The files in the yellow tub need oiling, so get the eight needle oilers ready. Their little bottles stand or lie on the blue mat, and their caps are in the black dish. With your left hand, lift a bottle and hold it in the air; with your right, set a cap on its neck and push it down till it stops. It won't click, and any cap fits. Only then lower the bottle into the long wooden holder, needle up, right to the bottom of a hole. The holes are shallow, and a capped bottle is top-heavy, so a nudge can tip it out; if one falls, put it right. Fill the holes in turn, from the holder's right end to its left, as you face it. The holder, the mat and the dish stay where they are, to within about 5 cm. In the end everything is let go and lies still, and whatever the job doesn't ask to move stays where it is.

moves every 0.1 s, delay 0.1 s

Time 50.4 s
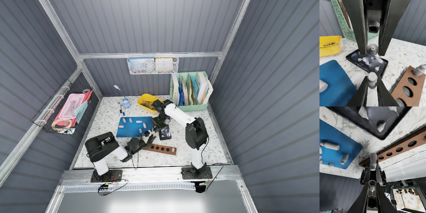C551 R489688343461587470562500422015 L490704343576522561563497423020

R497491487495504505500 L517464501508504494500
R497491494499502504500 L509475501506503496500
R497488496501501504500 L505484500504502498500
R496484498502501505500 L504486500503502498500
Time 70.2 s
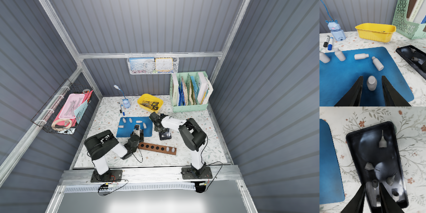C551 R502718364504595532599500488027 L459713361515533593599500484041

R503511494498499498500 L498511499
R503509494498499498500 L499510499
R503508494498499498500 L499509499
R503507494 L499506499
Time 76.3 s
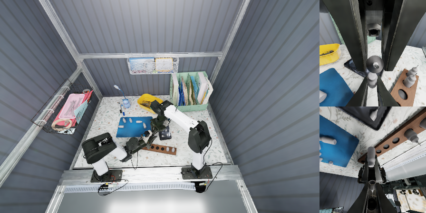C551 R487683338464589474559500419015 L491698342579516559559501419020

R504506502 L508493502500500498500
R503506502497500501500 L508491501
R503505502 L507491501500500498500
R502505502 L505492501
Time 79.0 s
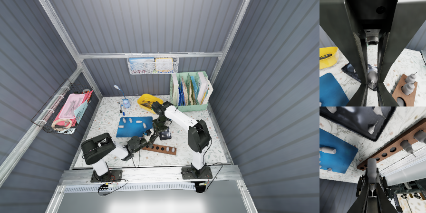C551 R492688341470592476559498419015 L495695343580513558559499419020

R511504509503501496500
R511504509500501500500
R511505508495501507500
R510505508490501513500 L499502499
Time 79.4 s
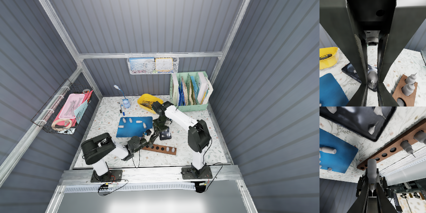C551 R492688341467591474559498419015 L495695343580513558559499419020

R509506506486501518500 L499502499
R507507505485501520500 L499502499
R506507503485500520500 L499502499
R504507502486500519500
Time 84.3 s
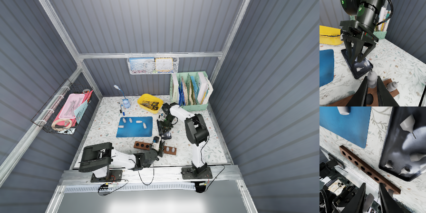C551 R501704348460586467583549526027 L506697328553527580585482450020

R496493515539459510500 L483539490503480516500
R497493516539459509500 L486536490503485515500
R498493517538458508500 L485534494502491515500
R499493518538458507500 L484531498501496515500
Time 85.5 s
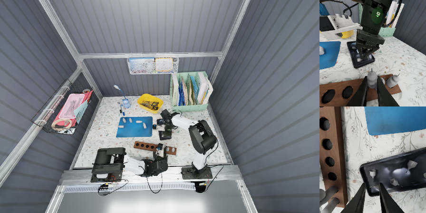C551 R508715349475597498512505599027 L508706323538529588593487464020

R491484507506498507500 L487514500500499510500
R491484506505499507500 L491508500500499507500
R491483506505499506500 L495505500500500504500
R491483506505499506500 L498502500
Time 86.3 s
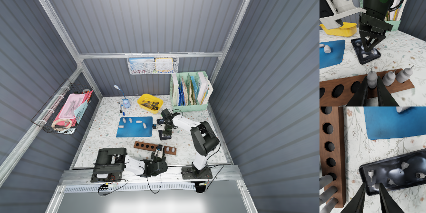C551 R507712350471596502510501599027 L504710324534532589594497466020

R497497502 L501499500
R498498502
R499499502 L502499499
L502498499
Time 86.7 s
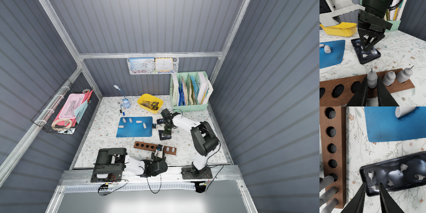C551 R506711351469595502510501600027 L504710323533532589594497466020

L501499500
hold
hold
hold
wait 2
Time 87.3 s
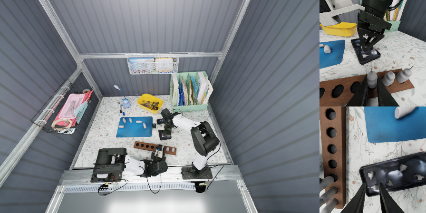C551 R506711351469595502510501600027 L504710324534532589594496466020

L501501500
L501503500500500501500
L501505500
L500508500500500503500
L500510500500500504500
L500511500500500504500
L501510500500500503500
L501508501
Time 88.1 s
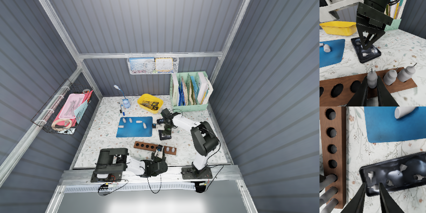C551 R506711351469595502510501600027 L504712323533533589594498466020

L502506501500500502500
L502506500
L502505500
L502504500
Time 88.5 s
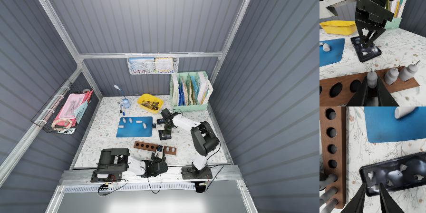C551 R506711351469595502510501600027 L504713323533533589594499466020

L502503500
L502503500
L502503500
L502502500
hold
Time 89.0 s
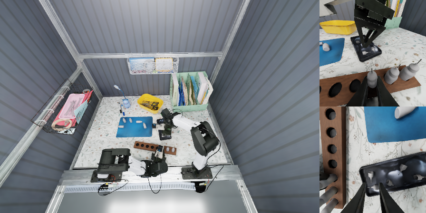C551 R506711351469595502510501600027 L504714323533533589594500466020

hold
hold
hold
hold
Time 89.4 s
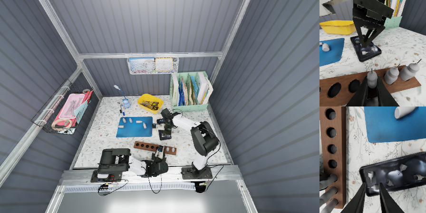C551 R506711351469595502510501600027 L504714324532533589594500466020

L500500500500500501515
L500500500500500501515
L500500500500500500510
hold
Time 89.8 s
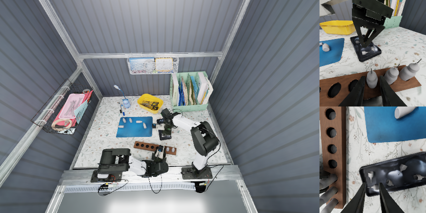C551 R505711351469595502510501600027 L504714324532534589594501465033

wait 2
L497498494500501500500
L495495489500503501500
L484489477500509507508
L473482467500515513508
L465469482499517523500
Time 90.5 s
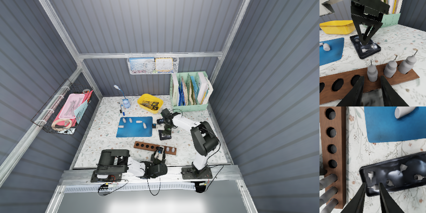C551 R506711351469595502510501600027 L501715319535535587592506461039

L464462502500516532500
L461463524499512538500
L455470533499510542500
L453473535497510543500
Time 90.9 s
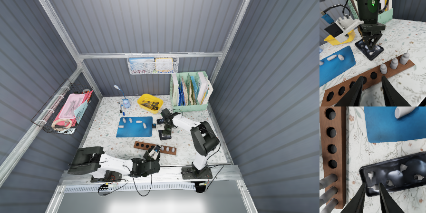C551 R506711351469595502510501600027 L492700321536544582582526450041

L453472534495510542500
L451472534492511541500
L450472534490512540500
L450476535487514539500
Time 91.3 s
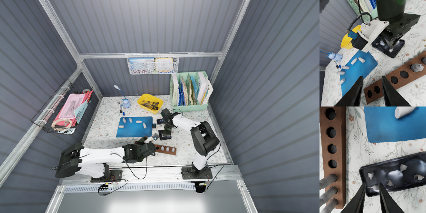C551 R506711351469595502510501600027 L479689335520558579566552445041

L452479536485515537500
L458485537481516535500
L464491539478517534500
L473504539472518533500
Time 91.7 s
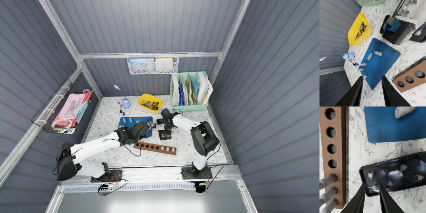C551 R506711351469595502510501600027 L464680351503571570542563434041

L477512538469519531500
L482520533466518526500
L484526528465518522500
L486533521464517519500
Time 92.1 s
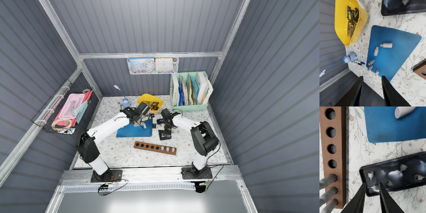C551 R506711351469595502510501600027 L458682370487586549516550415041

L487538516463516516500
L487543511463514513500
L487546507464513510500
L486544501469510507500
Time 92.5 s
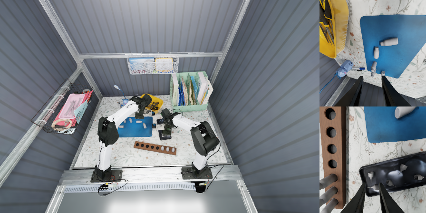C551 R506711351469595502510501600027 L456695383476594523498523403041

L487539498473508505500
L490525495482504503500
L494514496489502501500
L495505492492500500500
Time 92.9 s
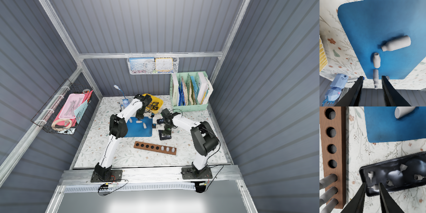C551 R506711351469595502510501600027 L453708387472596505491503400041

L497500492495500499500
L497500492495499499500
L497501491495499500500
L497501491495499500500
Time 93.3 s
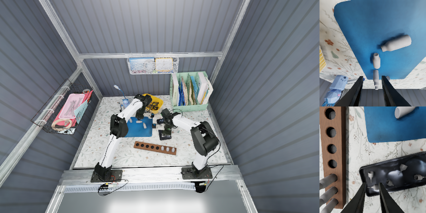C551 R506711351469595502510501600027 L453708388472596505490502401041

L497501491495499500500
L497501493496499500500
L498501495497499500500
L499501497
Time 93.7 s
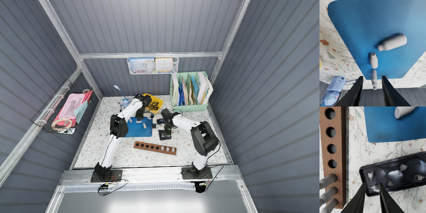C551 R506711351469595502510501600027 L453708386472596501490499400041

hold
hold
hold
hold
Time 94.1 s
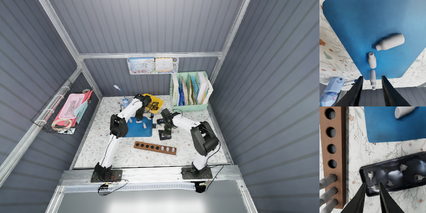C551 R506711351469595502510501600027 L452708385472596500491497400041

hold
R499501500 L502505503502499499500
R498502499 L504510505503499498500
R497503499501499500500 L505516505503499498500
R496504499 L505519504503498498500
R496509498501499501500 L504517504503499498500
R497515498 L503516503503499499500
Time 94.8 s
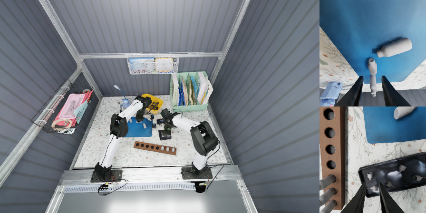C551 R505711351469595503509500600027 L452714385472596499491496400041

R499520496 L503513503503499499500
R500521495 L503510502503499499500
R500518495 L502508502
R500515496 L502506501
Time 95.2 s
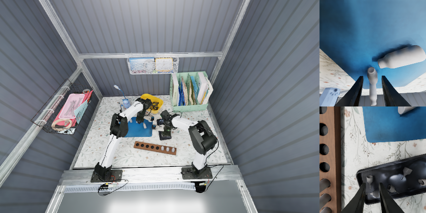C551 R505716351469595503509500600027 L452719385472596499491496400041

R500513496 L501503501502499499500
R500512495499499500500 L502500501
R501510494 L501498500
R501508494 L501498500
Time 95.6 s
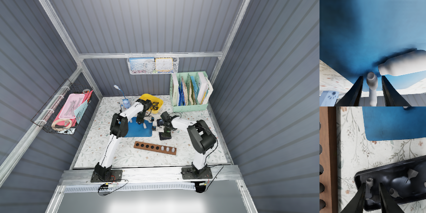C551 R505719351469595504509499600027 L452721385472596498492496400041

R501506494 L501497500
R501505494 L502496501
R501504494 L502496500
R501505494 L501496500
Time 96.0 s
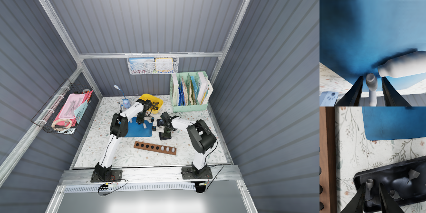C551 R505720351469595504509499600027 L452722385471596498492496400041

R501505494 L501496501
R501503494 L501496501
R500502496 L501496501
R499500498 L501496501
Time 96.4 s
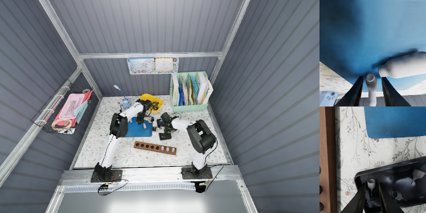C551 R505721350469595503509500600027 L452722385472596499492497400041

L500496501
L500497501
L500497501
L501497501
L501497500
L500497500
L500497500
hold
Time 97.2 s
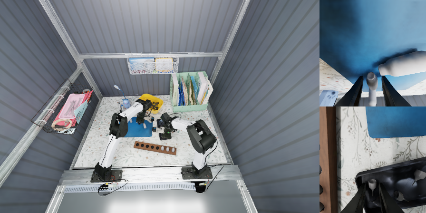C551 R505721350469595502508500600027 L452721385472596500493498400041

hold
hold
hold
R500500500500500499482 L500501500499500501474
R500500500500500499482 L499501500499500501474
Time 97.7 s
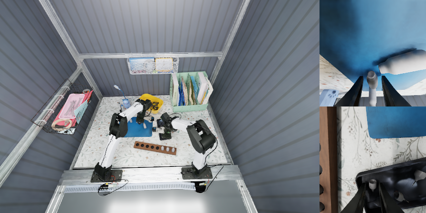C551 R505721349469595502508500600023 L453721385472596500493498400035

R500500501500500499490 L500501500499500501486
R501499501500501499495 L499502500
R501499502500501500495 L499503499
R500499502500501500495 L499504499
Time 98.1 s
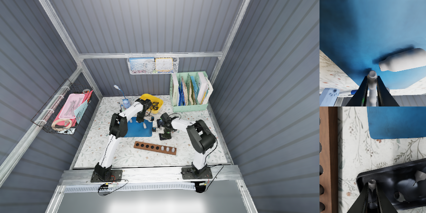C551 R505721349469595502508500600015 L453719385473596500493498400020

R501493499497504499505 L504501504501499497506
R503488495494507499500 L509497509504497493500
R502481491488520500500 L514491523512492482500
R500477488483531501500 L518484536520487471500
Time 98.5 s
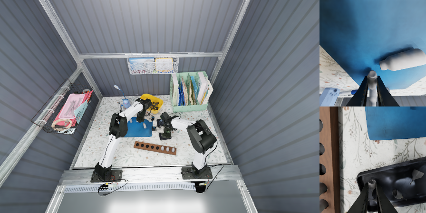C551 R505719349470595501511503599015 L454719386475597501494499400020

R498475487479540502500 L514471542527484463500
R495473488478545502500 L511456549533482458500
R494473488477547501500 L511448544536482457500
R494473488476547500500 L513444538536484457500
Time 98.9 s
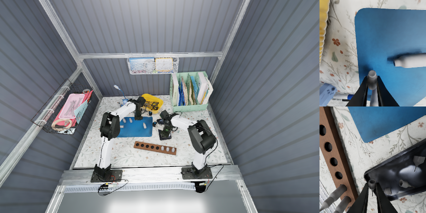C551 R504714347469595494544520587015 L453715391501599516513516402020

R493470488476547498500 L516444522535487458500
R492468487475547497500 L517443512534488459500
R488461490474546496500 L520444495531490460500
R485456492473546495500 L522444486530492460500
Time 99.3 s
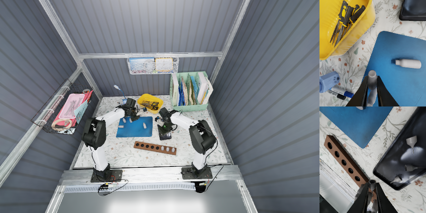C551 R501706346467594488577534554015 L453706390528586542537530412020

R481455494473545494500 L525448474527494461500
R481459492472544494500 L528452466525495461500
R485469487471544492500 L530457459522497461500
R489475484471544492500 L533459453520499461500
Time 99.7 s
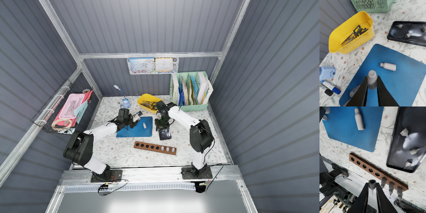C551 R493691348462591485591540511015 L456700376548566558555530422020

R492481483470544491500 L532461453518500462500
R494484483470544491500 L531460453517500462500
R495486483470543490500 L535459460516501462500
R495488483471543489500 L537459465514500463500
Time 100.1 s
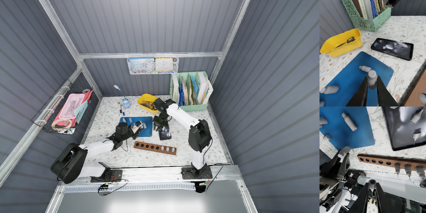C551 R490684344460589478588531464015 L465699356565545562561517423020

R495490485472540489500 L546461477512499467500
R495492486473539490500 L553468484509499470500
R497500490478532491500 L553478489506499477500
R498509493483525493500 L550483492504500482500
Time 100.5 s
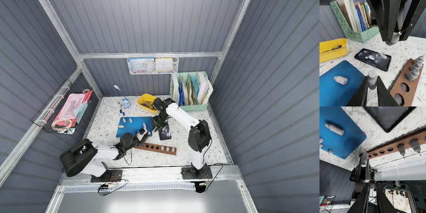C551 R488680341457586472569511429015 L481700343576529557559505419020

R501514493489514495500 L536473501506499485500
R504518493493506496500 L524469505507499488500
R504512495496502497500 L510472506507498491500
R503507497 L504478506506498493500
